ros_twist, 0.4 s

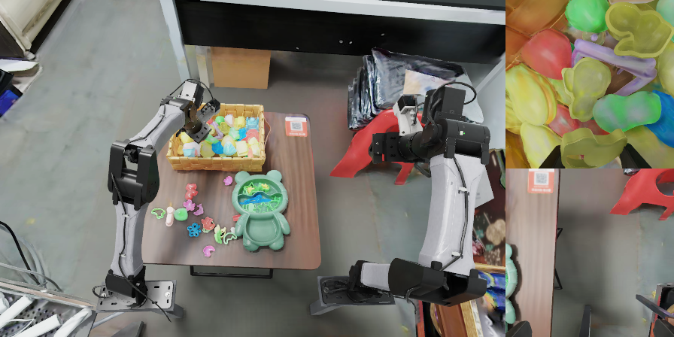R 280 -355 314, 48 0 -88, -2 -100 -1, 92. L 520 158 66, 34 -10 -93, -65 -74 -16, 42. Camera -120 9 933, 49 -3 -87, -3 -100 2

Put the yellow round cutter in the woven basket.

right_twist: {linear: {x: 0.000, y: 0.000, z: 0.000}, angular: {x: 0.00, y: 0.00, z: 0.00}}
right_gripper: {position: 0.092}
left_twist: {linear: {x: 0.000, y: -0.002, z: -0.001}, angular: {x: 0.00, y: -0.01, z: 0.01}}
left_gripper: {position: 0.039}
